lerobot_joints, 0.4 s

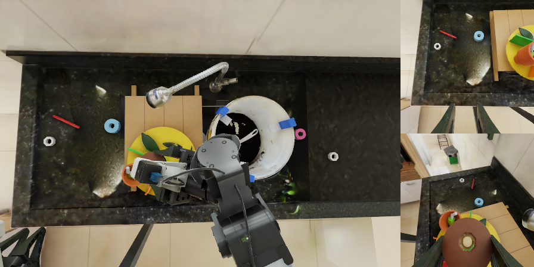R joints 22 111 94 -30 -43 -35, 425 61 273, 21 82 -53, 97 -26 -1, 57. L joints 22 68 62 -51 12 19, 288 310 261, 57 1 -82, 0 -100 -1, 30. Camera 459 -10 692, 8 -7 -99, -1 -100 6
{"right_j1.pos": 21.5, "right_j2.pos": 111.1, "right_j3.pos": 94.4, "right_j4.pos": -30.1, "right_j5.pos": -43.1, "right_j6.pos": -35.4, "right_grip.pos": 62, "left_j1.pos": 22.3, "left_j2.pos": 67.6, "left_j3.pos": 61.7, "left_j4.pos": -51.5, "left_j5.pos": 11.9, "left_j6.pos": 18.7, "left_grip.pos": 33}

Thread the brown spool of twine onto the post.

{"right_j1.pos": 21.5, "right_j2.pos": 110.5, "right_j3.pos": 94.1, "right_j4.pos": -29.7, "right_j5.pos": -42.4, "right_j6.pos": -35.0, "right_grip.pos": 73, "left_j1.pos": 22.3, "left_j2.pos": 67.6, "left_j3.pos": 61.7, "left_j4.pos": -51.5, "left_j5.pos": 11.9, "left_j6.pos": 18.7, "left_grip.pos": 32}
